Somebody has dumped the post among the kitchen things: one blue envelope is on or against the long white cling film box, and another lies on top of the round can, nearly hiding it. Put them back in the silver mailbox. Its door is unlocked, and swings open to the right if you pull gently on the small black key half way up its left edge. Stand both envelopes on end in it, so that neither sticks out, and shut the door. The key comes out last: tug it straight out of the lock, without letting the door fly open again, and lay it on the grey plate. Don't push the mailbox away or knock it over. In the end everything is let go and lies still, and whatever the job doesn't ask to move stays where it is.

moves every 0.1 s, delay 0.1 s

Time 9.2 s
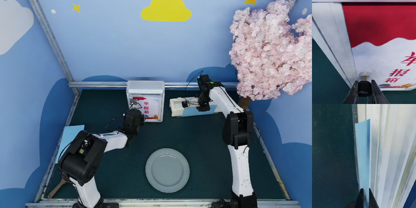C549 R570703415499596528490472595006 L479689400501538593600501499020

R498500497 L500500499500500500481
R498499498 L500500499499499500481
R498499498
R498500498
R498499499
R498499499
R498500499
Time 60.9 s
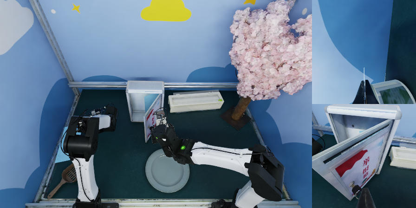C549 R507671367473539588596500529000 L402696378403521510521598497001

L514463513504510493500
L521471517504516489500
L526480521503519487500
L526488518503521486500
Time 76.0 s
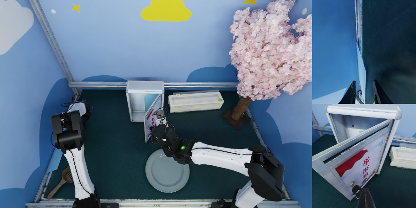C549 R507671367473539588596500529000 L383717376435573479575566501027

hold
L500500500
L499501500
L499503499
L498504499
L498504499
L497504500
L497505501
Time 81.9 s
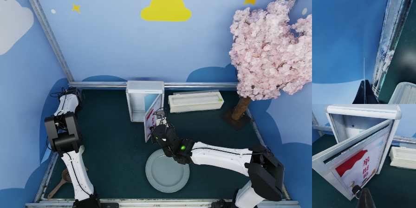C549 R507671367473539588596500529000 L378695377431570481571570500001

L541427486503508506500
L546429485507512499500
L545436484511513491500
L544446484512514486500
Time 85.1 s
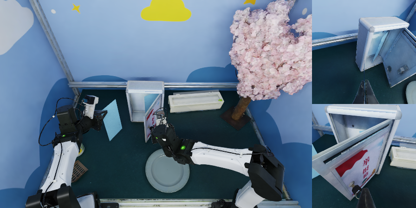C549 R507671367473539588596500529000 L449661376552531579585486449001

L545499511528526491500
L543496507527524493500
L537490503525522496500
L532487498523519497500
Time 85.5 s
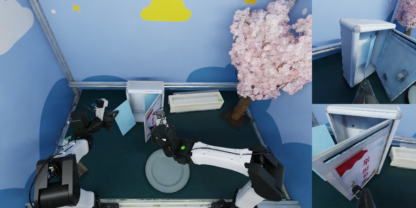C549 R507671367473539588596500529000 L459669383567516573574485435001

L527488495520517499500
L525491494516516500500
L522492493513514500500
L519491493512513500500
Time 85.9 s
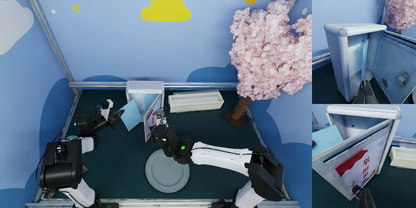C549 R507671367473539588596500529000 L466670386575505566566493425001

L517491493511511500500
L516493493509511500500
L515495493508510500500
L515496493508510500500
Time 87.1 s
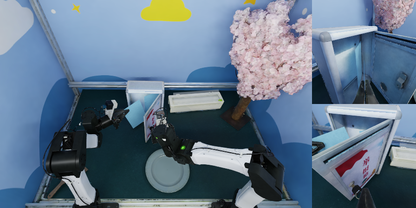C549 R507671367473539588596500529000 L472671387583498556556501417001

L502498496
L500501498
L499502499
L499502500
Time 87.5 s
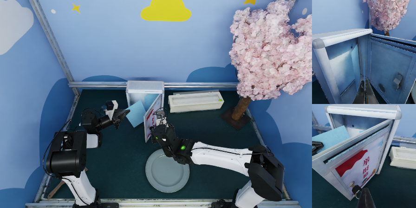C549 R507671367473539588596500529000 L473670385585497553553504415001

L499502500
L499503500
L499503500
L499502501
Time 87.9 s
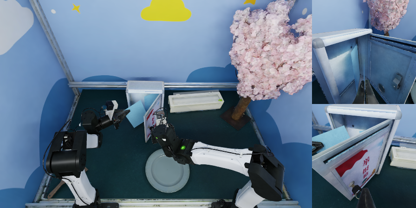C549 R507671367473539588596500529000 L473670385585497553553503415001

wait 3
L510501507
L519501513500499500500
L526500519
L527499523
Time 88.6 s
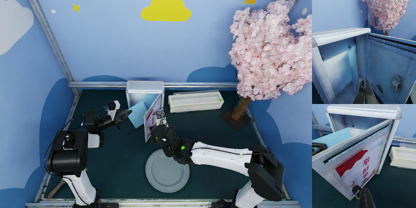C549 R507671367473539588596500529000 L477670386586497551551502414001

L523498525500496500500
L522499525501496501500
L514499519501496501500
L509498519501496500500
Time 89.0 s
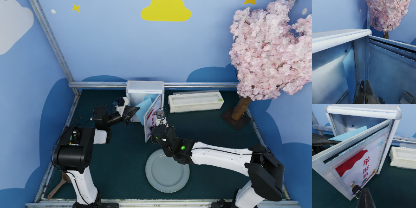C549 R507671367473539588596500529000 L485670391586497551551501414001

L505496520501496499500
L503496519501497499500
L502495518501498498500
L499495516500498497500
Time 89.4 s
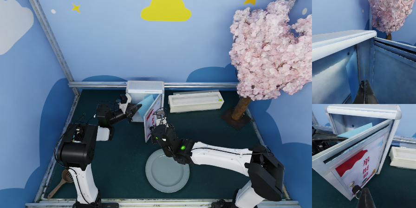C549 R507671367473539588596500529000 L487670395585496552552502415001

L498495516500498496500
L498494513501498497500
L498493512503499497500
L497492512503499497500
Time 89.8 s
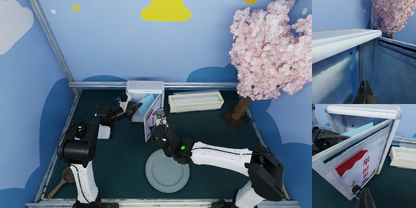C549 R507671367473539588596500529000 L487671398585496553553498415001

L497492514504499497500
L496493513503499497500
L496493511503499497500
L496492508503499498500
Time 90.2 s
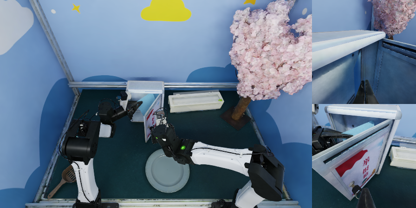C549 R507671367473539588596500529000 L488671401585493552552497415001

L496492506503499498500
L497492506504499499500
L497493506504499499500
L497494506503498500500
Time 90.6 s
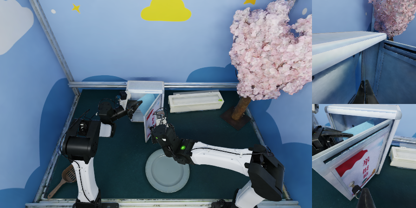C549 R507671367473539588596500529000 L487670401585492552552496415001

L497495504
L498497502
L498497502
L499497502
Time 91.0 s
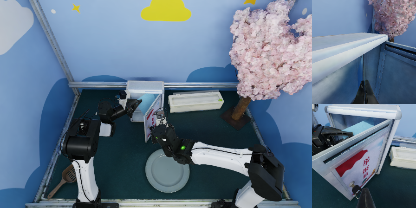C549 R507671367473539588596500529000 L487670402584491553553497415001

L499498501
hold
hold
hold
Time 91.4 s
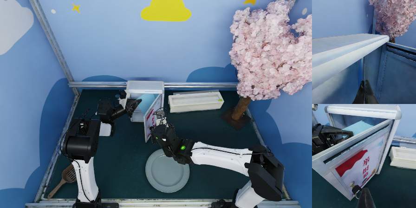C549 R507671367473539588596500529000 L487669403584491554554497416001

hold
hold
hold
hold
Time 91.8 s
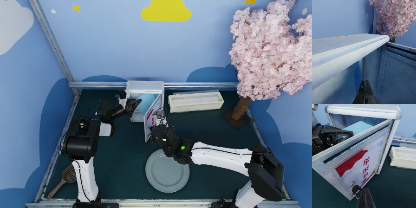C549 R507671367473539588596500529000 L487669403584491554554498416001

L500503499
L500506499
L500508499500501500500
L500511499
L500514499
L501518499
L501517499
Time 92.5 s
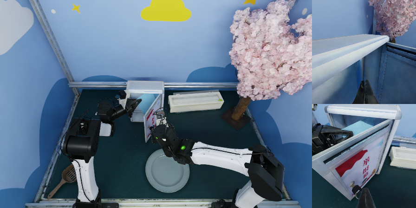C549 R507671367473539588596500529000 L486669403584490554554499416001

L501515499
L501512498499501500514
L501511498499501500512
L501512498499501500509
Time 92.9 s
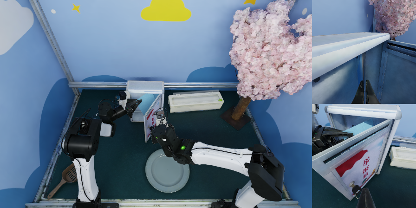C549 R507671367473539588596500529000 L486670403584490554554500416008

L501512498
L501512498
L501507498
L501502499
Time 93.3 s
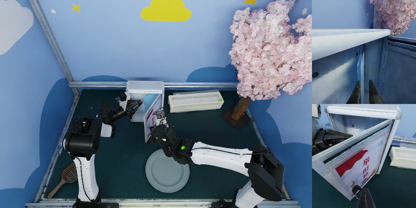C549 R507671367473539588596500529000 L486673403584490554554499416013

hold
hold
hold
hold
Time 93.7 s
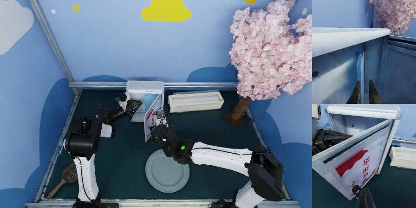C549 R507671367473539588596500529000 L486673403584490554554499416013

R487500503501500501500 L492501494
R475500507 L484501487498500501500
R463499512 L477501480498500502500
R459499516 L475494476499500503500
R464499518 L478483467502501504500
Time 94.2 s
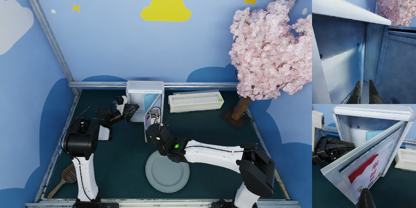C549 R501671368472538588595500530000 L482678400583494555555495416013

R470500520 L481480461503502506500
R478501516 L488483466502503505500
R482501516 L480492482500503508494
R484502518 L471501496497503511494
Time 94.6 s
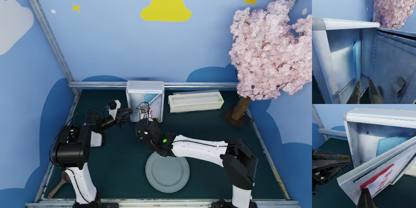C549 R489670374472537588595501530000 L474675390583497555555497416011

R482503521 L461507503494502513500
R482504523 L458505506494503514496
R484506525 L461505503494504514500
R485506526 L463508500493505514500
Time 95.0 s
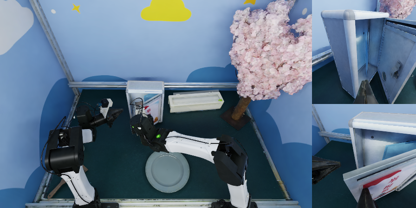C549 R484669378472536589595502530000 L462678392582508556557499418000

R485506531 L479507493493505510500
R485506536499499497500 L493504489495506505500
R487507540499499497500 L505504486495506501500
R490508541499499497500 L507499489497505500500
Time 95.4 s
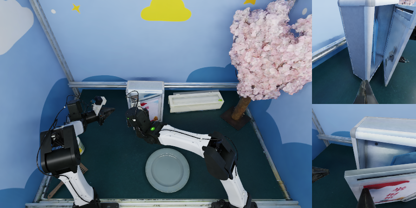C549 R478669388472536589596502529000 L451680394581521555556502417000

R495509532499499497500 L506494493499504499500
R497509524498499497500 L505491495500503499500
R499510517498499496500 L504490496501503499500
R498509516498499497500 L503490498
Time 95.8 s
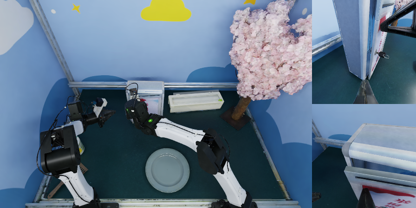C549 R476668398472536589596502529000 L452682392582523553554499416000

R499510513499499497500 L503491498
R500511510499499497500 L502492499
R500515493498499497500 L501495499
R499517479 L500498500
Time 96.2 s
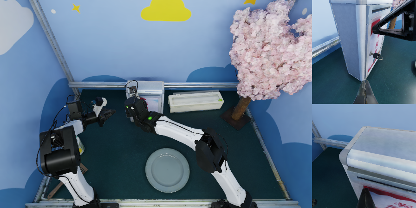C549 R476668400472536589596502529000 L453680392583522551553500415000

R501524472498503498514
R501515469500506500509
R499494479503506505506
R503488490505512507516
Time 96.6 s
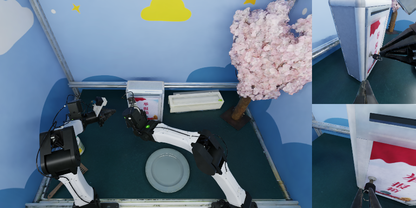C549 R475682392476543587596495529010 L453679392583521551552501415000

R508489499505516507518
R510495501504518506511
R508501503503517505520
R505511500501515502519
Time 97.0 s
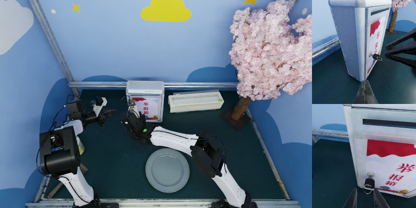C549 R476678390484538591598500518031 L453679392583521551552501415000

R504521499499513499510
R505524499498512498500
R506522499499511498500
R506519499499511498500
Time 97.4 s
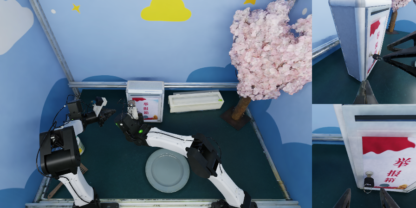C549 R476681390493537593600502507045 L453679392583521551552501415000

R505516499499509498500
R504513499500506498500
R504512499499504498500
R504510500500503498500
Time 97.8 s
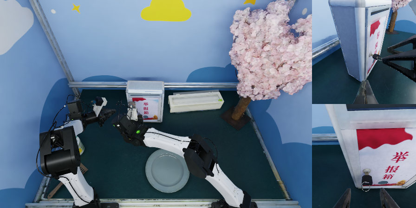C549 R477682390498537593600502501045 L453679392583521551552501415000

R503511500499503497500
R503510500500502497500
R502510500499502497500
R501507499
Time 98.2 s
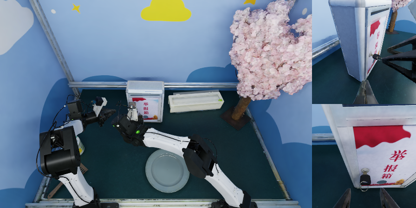C549 R478683390500537593600501499045 L453679392583521551552501415000

R500504499
hold
R499497500
R499496501
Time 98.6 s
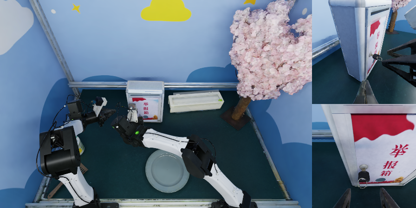C549 R478686389502538592600499498045 L453679392583521551552501415000

R500497501
R500498500
hold
hold
